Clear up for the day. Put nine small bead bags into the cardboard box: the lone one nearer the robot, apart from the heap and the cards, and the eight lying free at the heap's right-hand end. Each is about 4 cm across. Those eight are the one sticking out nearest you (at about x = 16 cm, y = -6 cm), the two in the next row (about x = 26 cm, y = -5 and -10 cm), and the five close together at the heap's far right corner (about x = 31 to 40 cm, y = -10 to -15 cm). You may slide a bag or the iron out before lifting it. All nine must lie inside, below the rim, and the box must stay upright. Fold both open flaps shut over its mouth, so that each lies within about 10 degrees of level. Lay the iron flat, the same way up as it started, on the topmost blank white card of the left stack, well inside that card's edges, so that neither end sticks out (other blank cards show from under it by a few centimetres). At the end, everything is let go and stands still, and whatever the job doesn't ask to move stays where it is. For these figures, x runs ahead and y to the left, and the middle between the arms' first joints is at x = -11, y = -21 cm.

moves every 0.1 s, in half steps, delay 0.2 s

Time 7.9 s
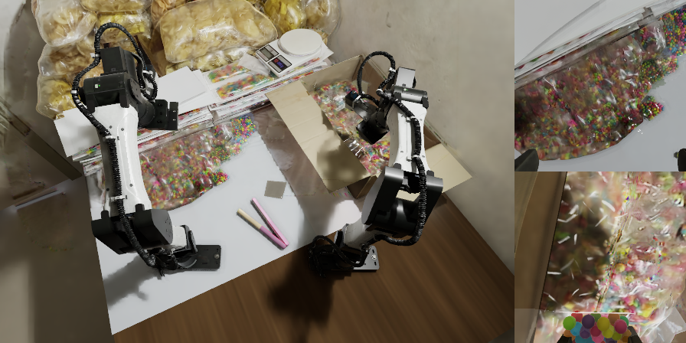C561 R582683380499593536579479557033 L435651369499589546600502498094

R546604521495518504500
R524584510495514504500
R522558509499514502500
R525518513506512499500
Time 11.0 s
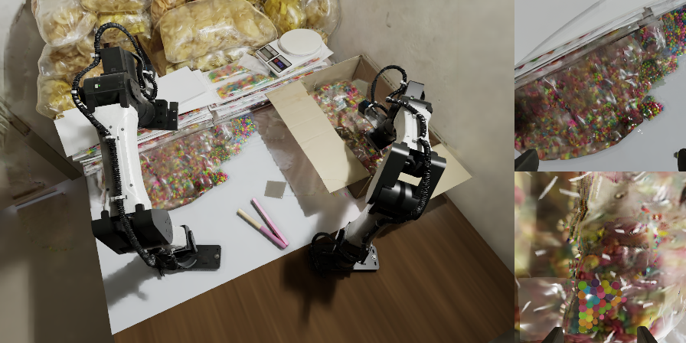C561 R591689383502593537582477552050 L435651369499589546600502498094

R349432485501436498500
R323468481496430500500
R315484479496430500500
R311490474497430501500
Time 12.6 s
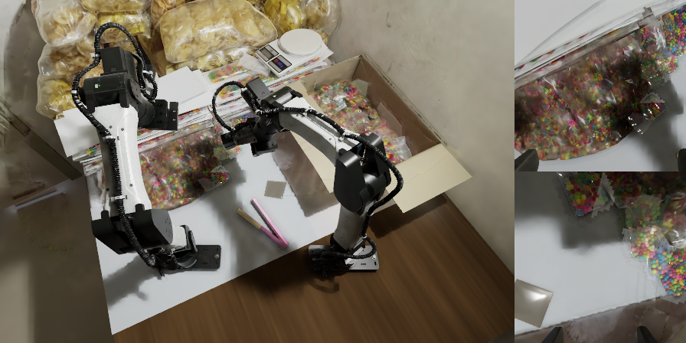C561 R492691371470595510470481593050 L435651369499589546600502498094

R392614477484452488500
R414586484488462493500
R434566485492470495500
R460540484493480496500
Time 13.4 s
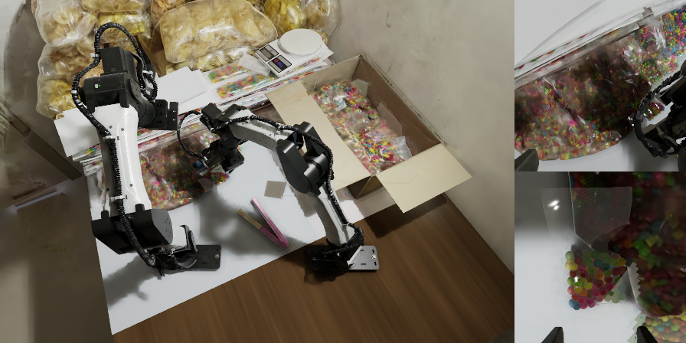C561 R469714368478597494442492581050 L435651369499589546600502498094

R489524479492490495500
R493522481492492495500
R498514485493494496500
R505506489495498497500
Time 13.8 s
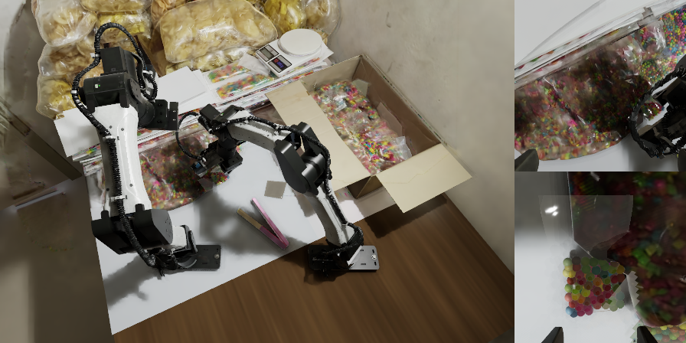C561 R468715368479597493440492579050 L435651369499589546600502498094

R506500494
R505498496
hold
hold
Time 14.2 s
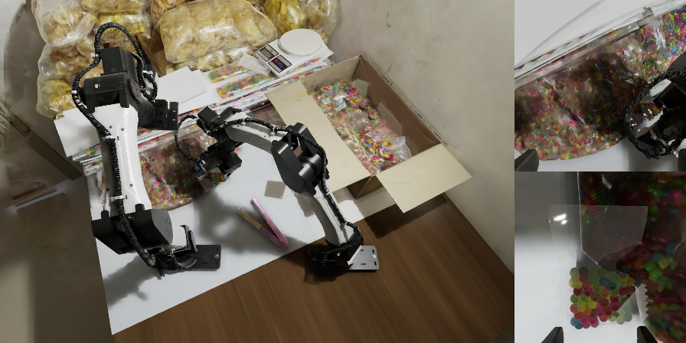C561 R468717366480598490438495578050 L435651369499589546600502498094

hold
hold
R497510501498500496500
R494520499494498494500
R490536496495498492500
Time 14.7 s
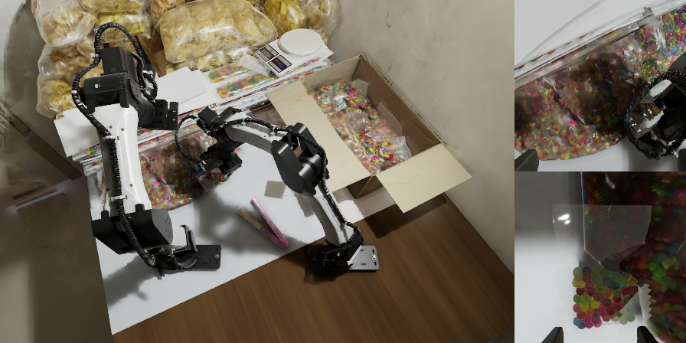C561 R468717366481598490438496578050 L435651369499589546600502498094

R489550491494496491500
R494550487494496491500
R496546488495498492500
R497546486496498495500
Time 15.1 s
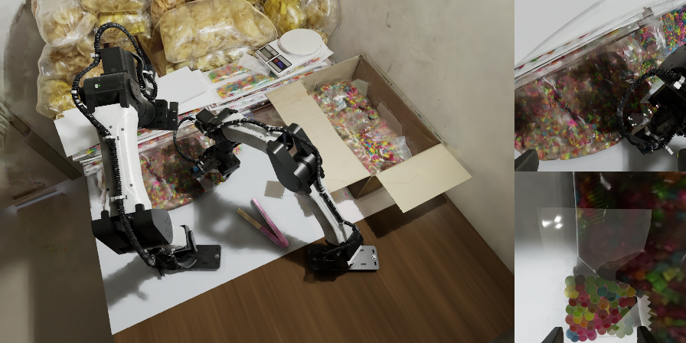C561 R467720366483598488438498578050 L435651369499589546600502498094

R495542490
R492534495
R493530496
R493530496
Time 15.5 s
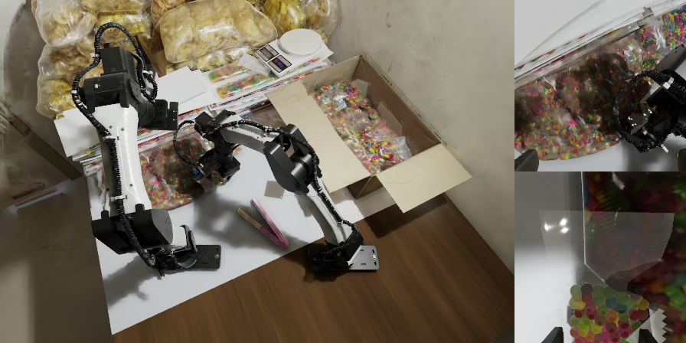C561 R467722365485598486437502578050 L435651369499589546600502498094

R493530496
R493528496500498500495
R495526497500498500495
R494520499500498500492
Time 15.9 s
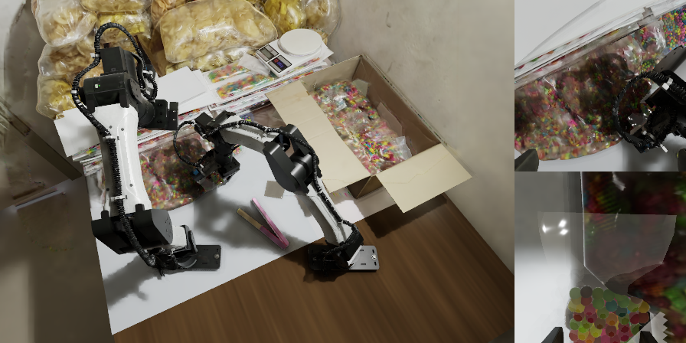C561 R467723364486598485437503578048 L435651369499589546600502498094

R494512501502500501492
R497512501500500500492
R499512497499500497492
R499510497499500497495
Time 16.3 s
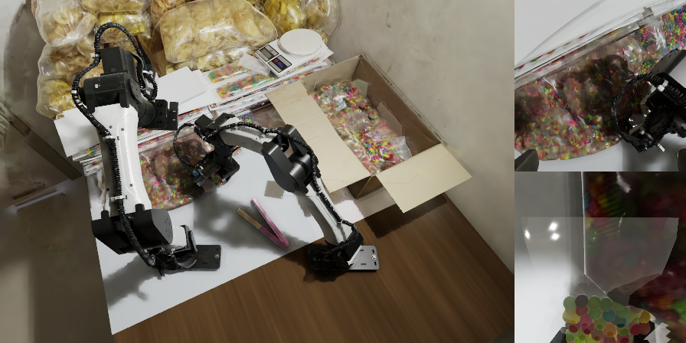C561 R467724365485598486437502577040 L435651369499589546600502498094

R501510498499500497495
R509488496498500496506
R518466495495500492500
R520422513504504500500
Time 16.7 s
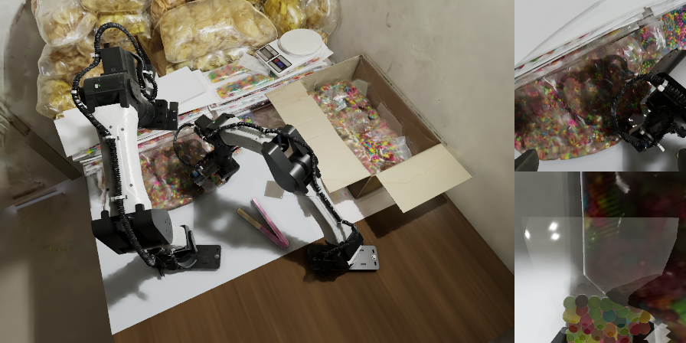C561 R467724365485598486437502577040 L435651369499589546600502498094

R526380530511510509500
R564342540520520517500
R597302544528530523500
R627282554534538528500
R626290563539540532500
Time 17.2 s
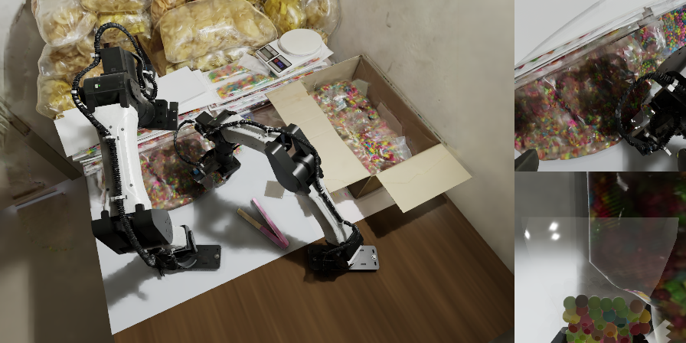C561 R470718365484598487438500579040 L435651369499589546600502498094

R638326556537542528500
R649356544533542523500
R662380543527546517500
R665388549526546514500
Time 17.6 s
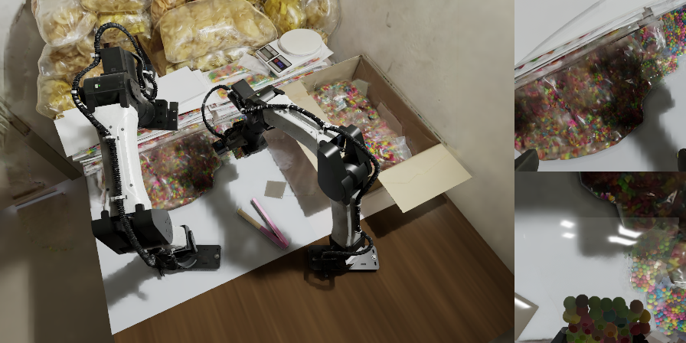C561 R492689372469595508458479588040 L435651369499589546600502498094

R670408550522546509500
R675430541518544504500
R681450531513542501500
R681458524512540500500
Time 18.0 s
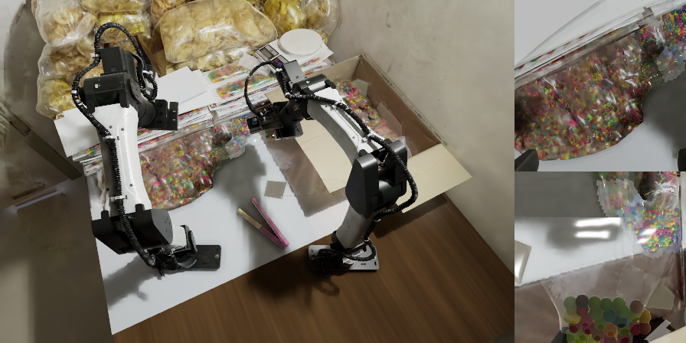C561 R514680381468592523480470593040 L435651369499589546600502498094

R680458521512540500500
R678458517512540500500
R679454523514542500500
R680452533518546497500
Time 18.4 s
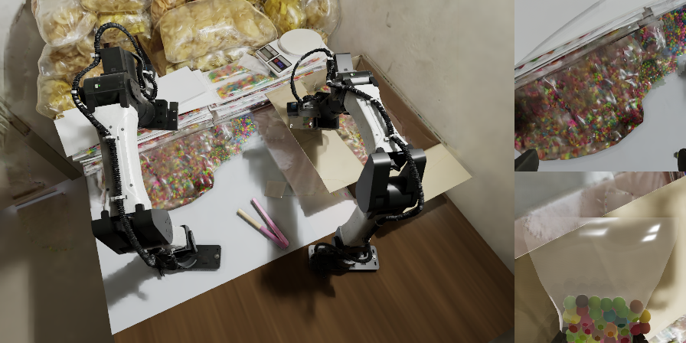C561 R544679389475592532504468595040 L435651369499589546600502498094

R663472534515544498500
R650494535515542498500
R621532533507536500500
R602560533502532501500
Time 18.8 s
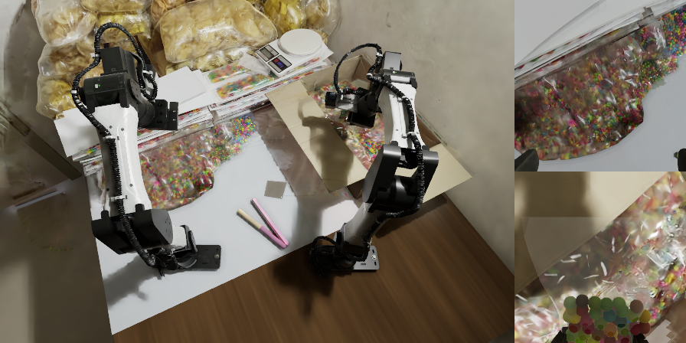C561 R573681393485591538530467590040 L435651369499589546600502498094

R567588518492526505500
R545600504489522507500
R530572497492518505500
R528542501497516501500
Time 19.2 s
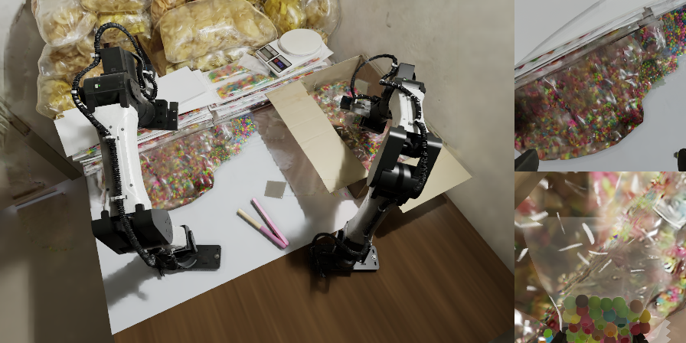C561 R583699396486594532540476588040 L435651369499589546600502498094

R527506505504514498500
R527486505507512497500
R527484505507512497500
R527484503507510497500
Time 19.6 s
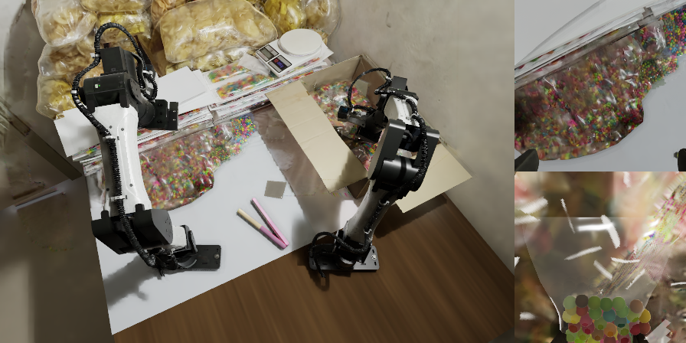C561 R583706395485595528543480588040 L435651369499589546600502498094

R527484503507510497500
R525484502505510496500
R525484502505508496500
R520484498503506495500
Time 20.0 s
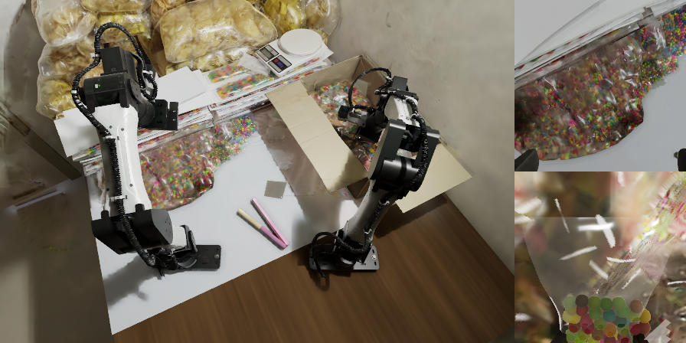C561 R584706395485594530544479587040 L435651369499589546600502498094

R515486498503504495500
R510486499
R506488499
R504488498
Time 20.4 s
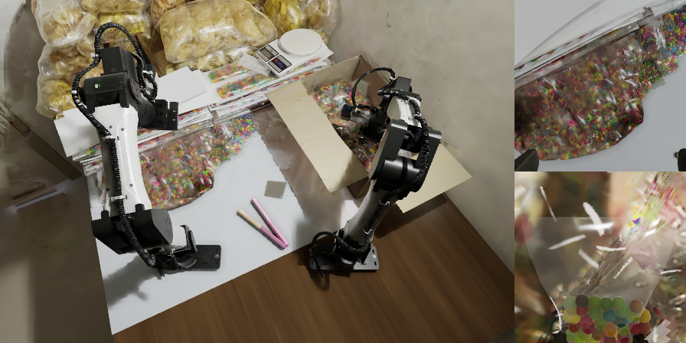C561 R586706396486594531546479586040 L435651369499589546600502498094

R503488499
R500488500
R496490500
R494494501
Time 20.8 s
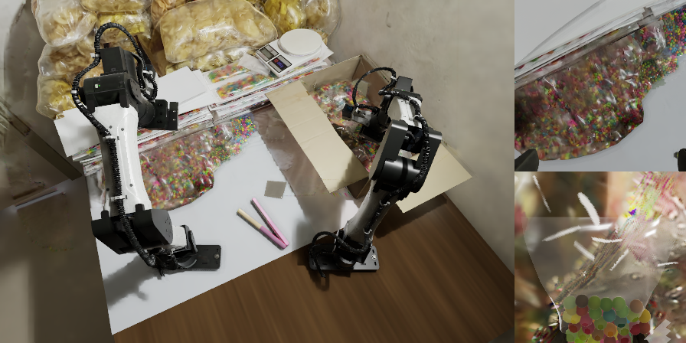C561 R587705395489594531547477585040 L435651369499589546600502498094

R494496501
R493500500
R493500500
R494500499
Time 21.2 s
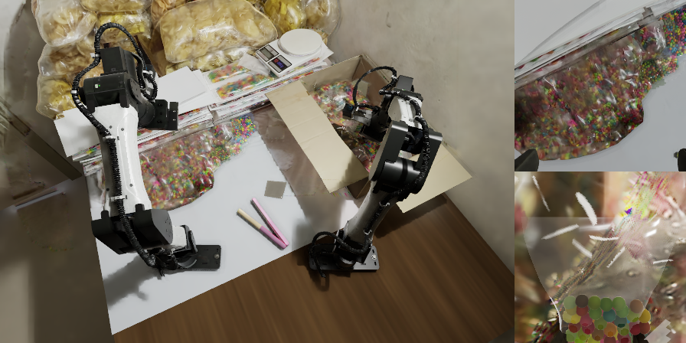C561 R587704395489594532547476585040 L435651369499589546600502498094

R496500500
R496500500
R496500500
R496500500
hold
R495500497498498503514
R494502491496498502512
R490484489498496503507
R486466484498494503500
R484424488504492500500
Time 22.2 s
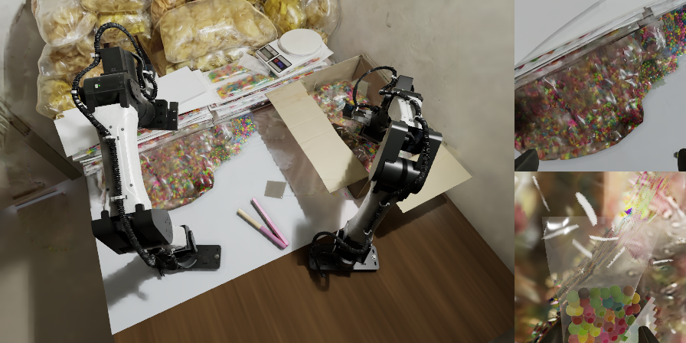C561 R587704395489594532547477585052 L435651369499589546600502498094

R484386495514490497500
R464364497519486496500
R443364490518482497500
R402396491512476500500
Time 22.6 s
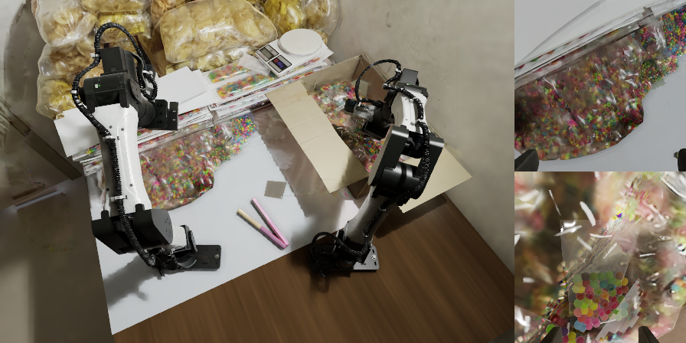C561 R586693394490593536546472585052 L435651369499589546600502498094

R375424497502470504500
R348462494496468507500
R336484491493470507500
R328498484490472508500
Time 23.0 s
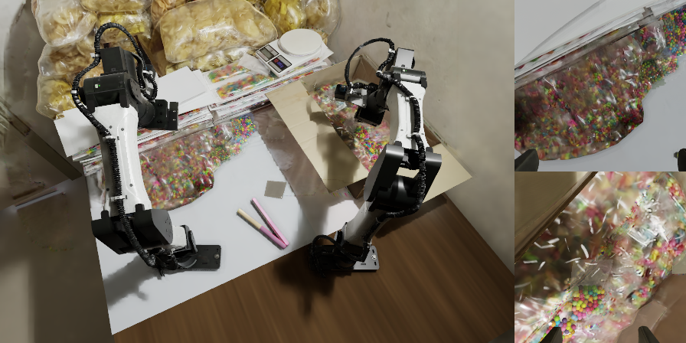C561 R572675395487589543533463587052 L435651369499589546600502498094

R328498484491474506500
R334500486492474505500
R338498491493476503500
R338500502496476502500
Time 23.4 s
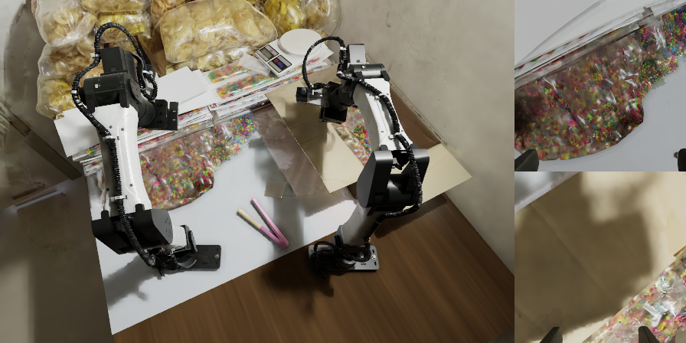C561 R539674392473590535514468594052 L435651369499589546600502498094

R333512514496474502500
R343548505489472498500
R351574496484468495500
R366604503481468488500
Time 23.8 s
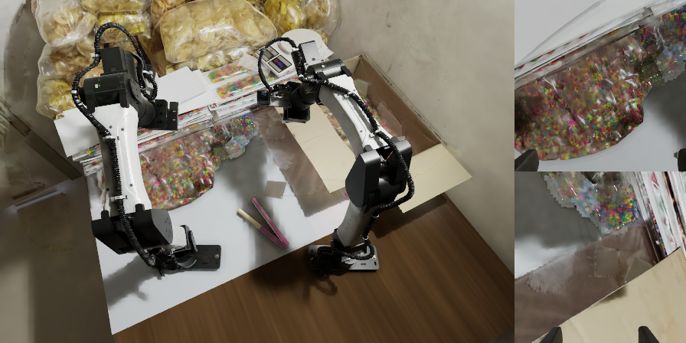C561 R514672390465589530499468595052 L435651369499589546600502498094

R373622515479466484500
R396646520476468482500
R419664513472466480500
R440660505474470481500
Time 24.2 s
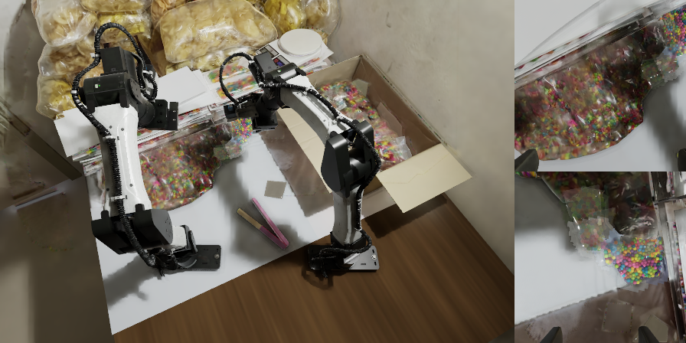C561 R489688391465593513479478595052 L435651369499589546600502498094

R450646501475472484500
R458612495481478488500
R467586493484482492500
R480556487487486494500
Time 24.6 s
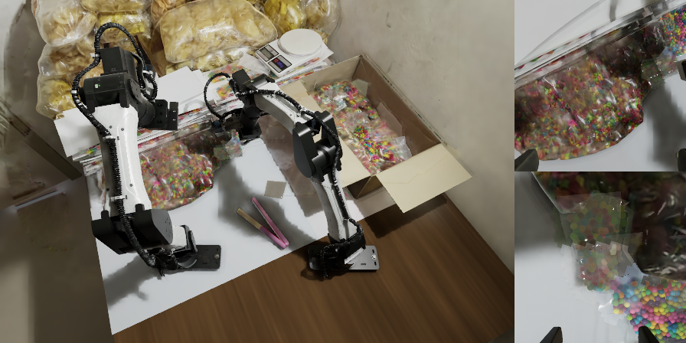C561 R482708394471596501468489594052 L435651369499589546600502498094

R487540487489490495500
R493534484489492495500
R495534482489492495500
R497536482489492495500
